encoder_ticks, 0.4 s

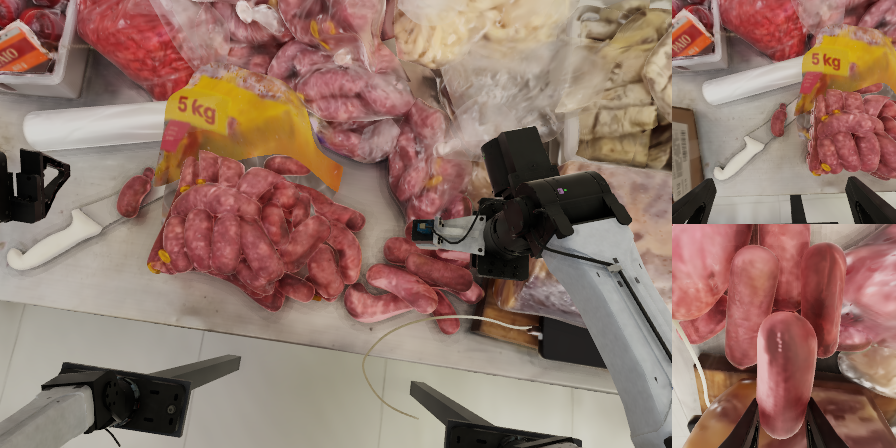R joints 19 100 80 -71 0 -73, 298 -206 110, 0 -1 -100, 100 3 0, 33. L joints 13 76 98 -83 7 12, 275 351 308, 49 -2 -87, -2 -100 1, 95. Camera 155 -7 777, 22 3 -98, 14 -99 1
2269,3185,2963,1240,2053,1223,33,2192,2913,3161,1100,2128,2182,95

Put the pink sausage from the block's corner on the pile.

2265,3187,2903,1307,2054,1222,28,2192,2913,3161,1100,2128,2182,95
